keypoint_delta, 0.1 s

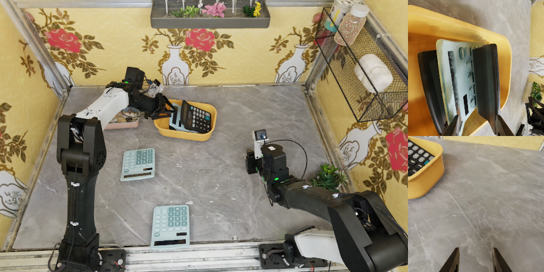R 189 743 448, -16 51 84, 98 -3 20, 35. L -117 718 605, 74 65 19, 67 -74 -9, 37. Camera 829, 1 82 57, 100 -2 0

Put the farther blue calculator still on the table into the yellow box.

R475491493515523489505514491 L492481494502498501495504501
